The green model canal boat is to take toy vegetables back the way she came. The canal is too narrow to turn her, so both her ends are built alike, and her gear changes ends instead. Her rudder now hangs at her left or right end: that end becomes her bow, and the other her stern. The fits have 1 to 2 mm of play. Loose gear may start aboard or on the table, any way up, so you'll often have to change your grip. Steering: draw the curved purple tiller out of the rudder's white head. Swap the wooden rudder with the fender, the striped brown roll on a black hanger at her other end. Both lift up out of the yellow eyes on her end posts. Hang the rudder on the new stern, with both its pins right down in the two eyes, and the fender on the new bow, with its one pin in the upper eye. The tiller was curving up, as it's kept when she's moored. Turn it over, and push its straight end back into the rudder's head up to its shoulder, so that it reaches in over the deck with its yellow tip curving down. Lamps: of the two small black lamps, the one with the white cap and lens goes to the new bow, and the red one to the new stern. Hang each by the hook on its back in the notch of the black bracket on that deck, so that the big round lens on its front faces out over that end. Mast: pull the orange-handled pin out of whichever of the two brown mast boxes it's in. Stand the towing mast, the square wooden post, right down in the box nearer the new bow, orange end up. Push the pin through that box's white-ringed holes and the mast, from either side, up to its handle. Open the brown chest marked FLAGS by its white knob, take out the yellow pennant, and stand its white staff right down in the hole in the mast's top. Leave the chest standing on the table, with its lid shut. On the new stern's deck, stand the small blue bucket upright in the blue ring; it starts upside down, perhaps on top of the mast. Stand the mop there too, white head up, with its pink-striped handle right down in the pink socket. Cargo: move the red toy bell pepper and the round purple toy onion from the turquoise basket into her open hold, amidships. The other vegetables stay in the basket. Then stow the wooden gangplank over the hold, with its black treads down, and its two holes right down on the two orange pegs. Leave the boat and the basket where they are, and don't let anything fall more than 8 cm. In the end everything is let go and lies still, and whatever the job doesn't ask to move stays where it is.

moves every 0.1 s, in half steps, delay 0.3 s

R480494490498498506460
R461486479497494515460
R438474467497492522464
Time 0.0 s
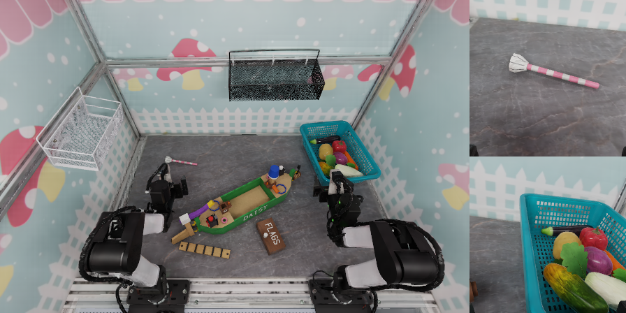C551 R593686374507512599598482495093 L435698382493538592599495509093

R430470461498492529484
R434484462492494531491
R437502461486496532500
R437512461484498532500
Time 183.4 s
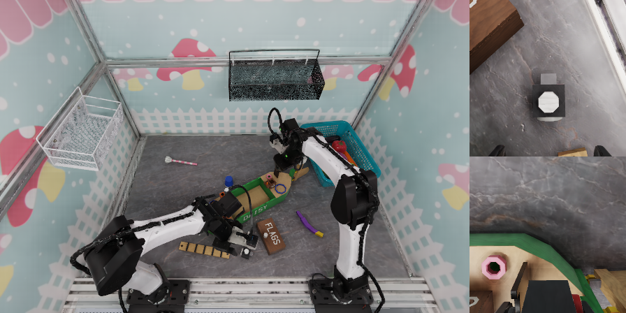C551 R549692390487596523587500550042 L504707312544588484462502407057

R498506499
R498506499
R498506499
R498506499
R498506499
R498506499
R500506500
R501506498
R501506498
R500510500
R500514500
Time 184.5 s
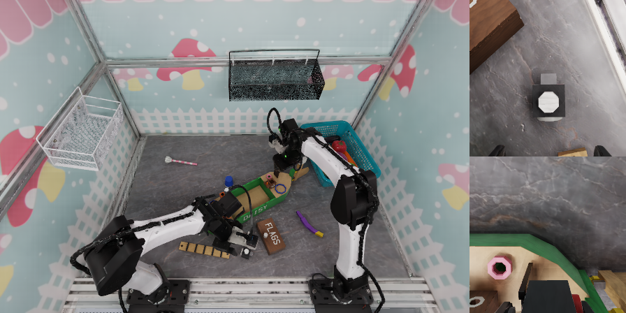C551 R548693390486596523586501550042 L504707312544588484462502407057

R500518500
R500522500
R500528500
R500532500
R501532503
R499530504
R497522508
R497522508501502498490
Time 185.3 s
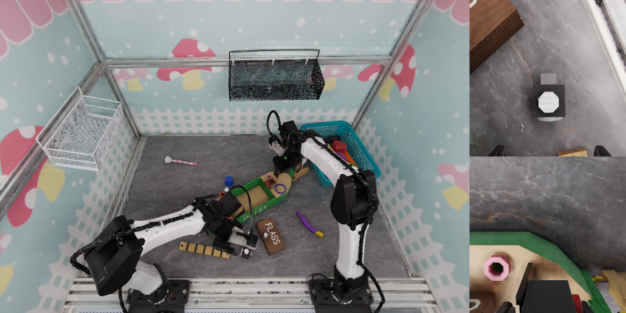C551 R548695389486597521586501550042 L504707312544588484462502407057

R498526506
R499528504
R501526503
R501518503
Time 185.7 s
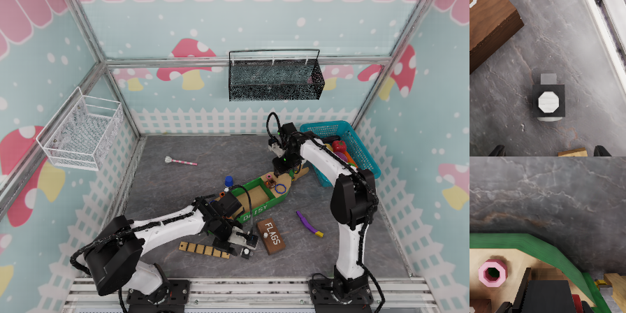C551 R548697390486597522587501550042 L504707312544588484462502407057

R501512503
R501512503
R501512503
R502512501
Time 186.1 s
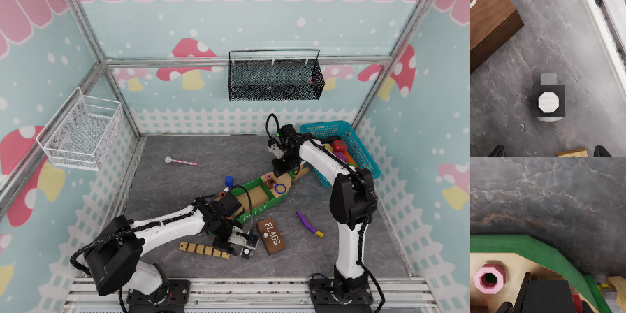C551 R548699390486597521587501550042 L504707312544588484462502407057

R503512499
R503512499
R501512498
R501510498
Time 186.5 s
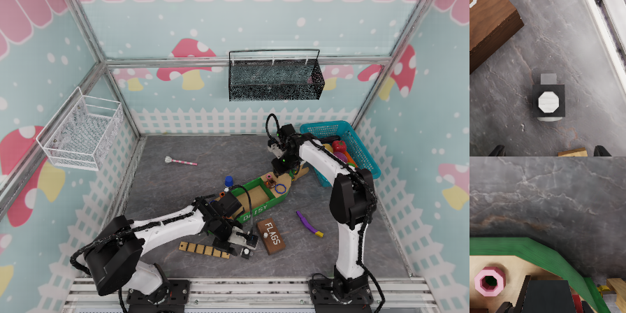C551 R548699390486597522587501550042 L504707312544588484462502407057

R501512498
R501512498
R501512498
R500508500498500499516 L508516495497498501496
R502504501500500500516 L515532491496496499500
R502504501500500500515 L521544490494496498500
L525554490493496500500
R501496503 L528546494497496498500
R503494502 L529540495
R506480499 L528534497
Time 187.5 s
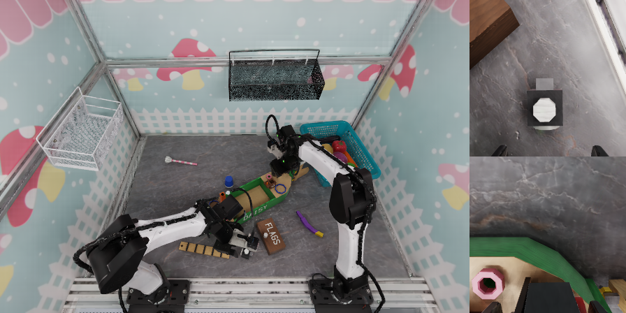C551 R548700390486597521587501550056 L505711310544588483463501407053

R509464497 L527536499
R510452495 L520528499
R512442493 L513520499
R512440493 L509512501
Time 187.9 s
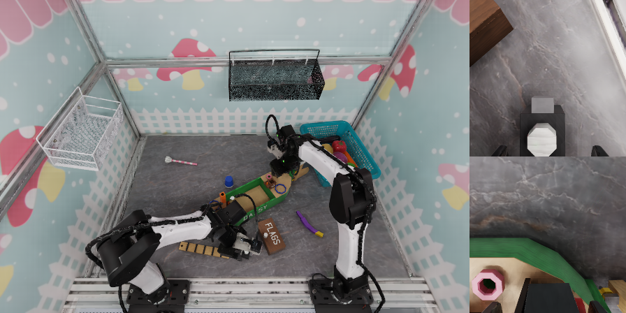C551 R548700390486597521587501550057 L508716309545588483464500407053

R513444492 L504510501
R512442493 L503512499
R513440494505500503500 L501512498
R512440496507500504500 L501512498
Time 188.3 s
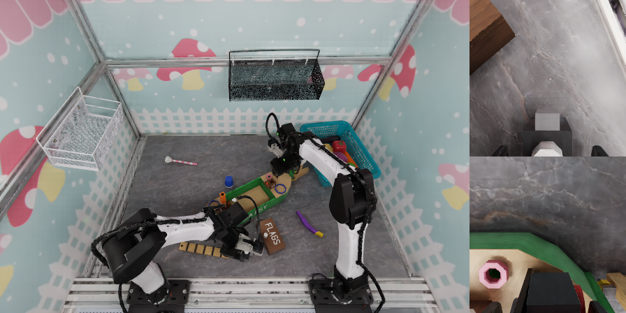C551 R548698389487597519587502550057 L510718309546587483464501407053

R512438496508500503500 L498508499
R510434495508500503500
R508436498509500504500
R510442499508500503500
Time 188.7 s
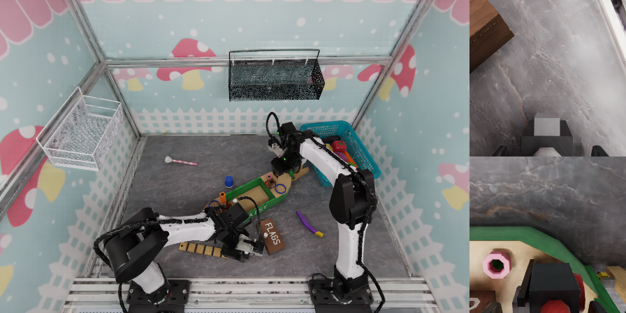C551 R548696388487597518587502550057 L510719309545587483464500407053

R510448499508500503500
R510452499508500503500
R510454499508500503500
R509454501508500503500
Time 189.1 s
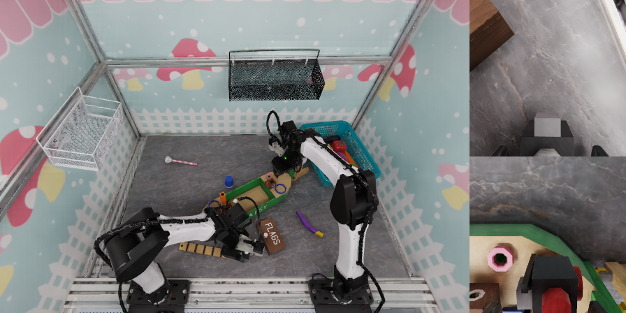C551 R549694388487597519587502550057 L510719309545588483465500406053

R506458502508500503500
R506470502505500503500
R504490501
R503504499
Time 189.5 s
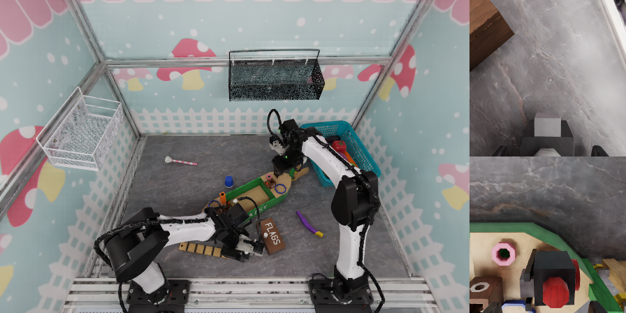C551 R549690388486597521587501550057 L510719309545588483465500406053

R498506499
R496506499
R496506499
R497506501
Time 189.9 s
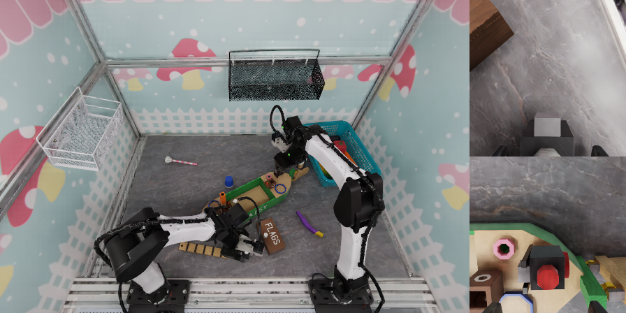C551 R550687387486597522587501549057 L510719309545588483465500406053

R497506501
R497506501
R499506502
R499506502
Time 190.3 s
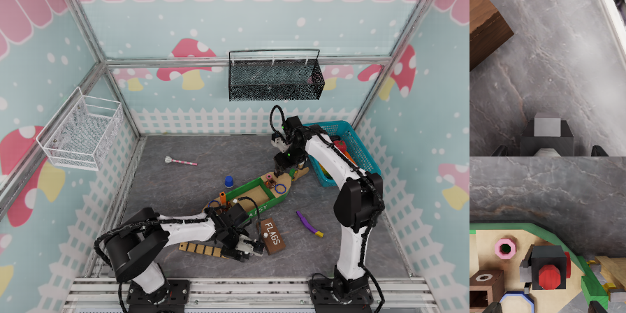C551 R550687387486596522587502550057 L510719309545588483465500406053

R499506502
R499506502 L500500500499500502460
R499506502 L500500500499500502460
R499506502 L500500500499500502467
R499506502 L500500500500500500474
R499506502 L502498501500500500474
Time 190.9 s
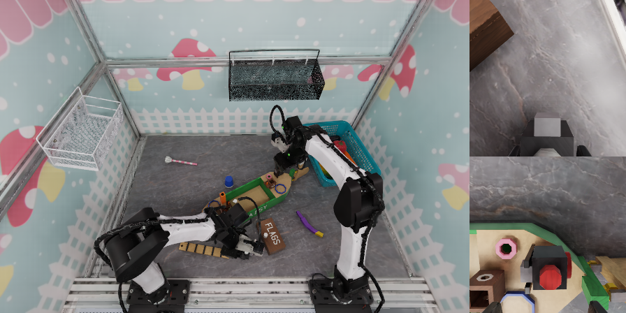C551 R550687387485596522587502550057 L510719309545588483465500406031

R501504503 L502498501500500500474
hold
hold
hold
